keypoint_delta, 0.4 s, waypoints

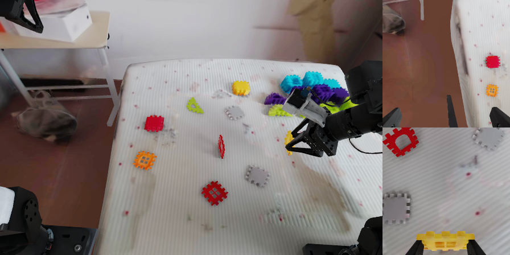R 268 423 342, -49 82 29, 52 1 85, 47. L -309 180 391, 5 88 47, 100 -1 -8, 95. Camera 501, 3 75 67, 100 -3 0

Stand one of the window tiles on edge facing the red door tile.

R480514524461450504401449435 L500500500505500500496500500
